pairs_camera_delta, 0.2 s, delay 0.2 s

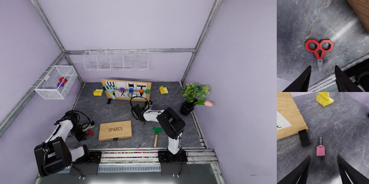R 100 174 955, 40 -8 91, 86 37 -34, 64. L -424 343 823, 1 66 75, 71 52 -47, 56. Camera 886, -1 -63 -77

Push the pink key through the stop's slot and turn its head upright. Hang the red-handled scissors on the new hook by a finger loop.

R: position x=+1 y=-2 z=+17 rotation rx=+0.2 ry=-1.8 rz=-0.1 grip=+1 | L: position x=-3 y=+3 z=+16 rotation rx=+2.0 ry=-0.6 rz=+1.1 grip=-1
